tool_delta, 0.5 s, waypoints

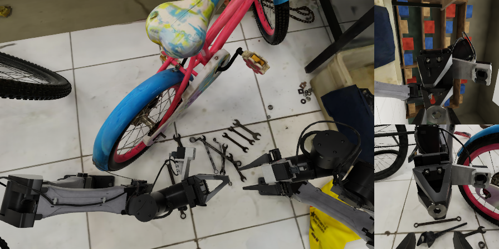R 148 516 -21, -92 33 -20, -19 8 98, 41. L 96 523 -26, 91 -25 33, -25 -97 -5, 22. Camera 881, 1 98 21, 100 -1 0

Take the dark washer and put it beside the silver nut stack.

R509504500497505493501 L500500500500500500495
